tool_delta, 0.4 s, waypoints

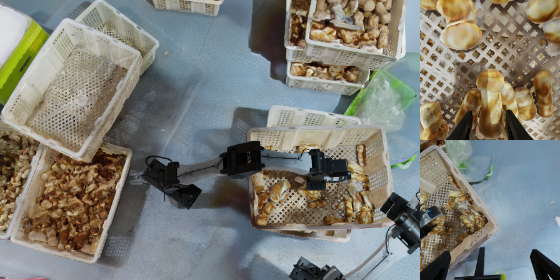R 575 1529 239, 27 89 37, 81 -1 -58, 95. L 378 1826 392, 19 98 0, -5 0 -100, 40. Camera 2209, 0 96 29, 100 0 0

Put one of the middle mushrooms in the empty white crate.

L499501507500500499495
